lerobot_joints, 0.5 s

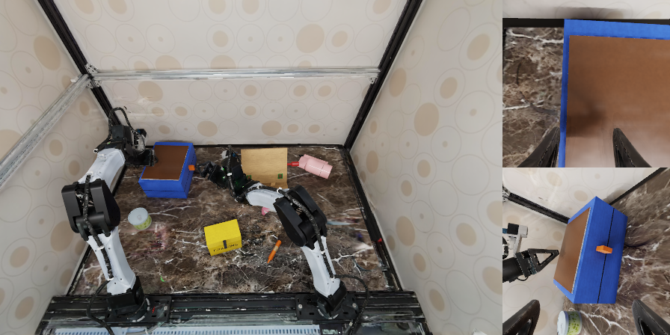R joints 40 125 85 20 -10 60, 460 114 162, 60 73 -33, 16 -51 -85, 90. L joints 11 122 105 -40 11 10, 538 373 150, 56 -9 -82, -6 -100 7, 52. Camera -127 -55 897, 64 -1 -77, -1 -100 0
{"right_j1.pos": 39.9, "right_j2.pos": 124.5, "right_j3.pos": 84.9, "right_j4.pos": 20.0, "right_j5.pos": -10.2, "right_j6.pos": 59.8, "right_grip.pos": 95, "left_j1.pos": 10.7, "left_j2.pos": 121.7, "left_j3.pos": 105.3, "left_j4.pos": -40.5, "left_j5.pos": 11.1, "left_j6.pos": 9.6, "left_grip.pos": 54}

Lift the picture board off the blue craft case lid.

{"right_j1.pos": 42.4, "right_j2.pos": 129.0, "right_j3.pos": 88.4, "right_j4.pos": 24.5, "right_j5.pos": -6.6, "right_j6.pos": 75.4, "right_grip.pos": 95, "left_j1.pos": 10.8, "left_j2.pos": 121.4, "left_j3.pos": 105.1, "left_j4.pos": -39.7, "left_j5.pos": 10.9, "left_j6.pos": 9.5, "left_grip.pos": 54}
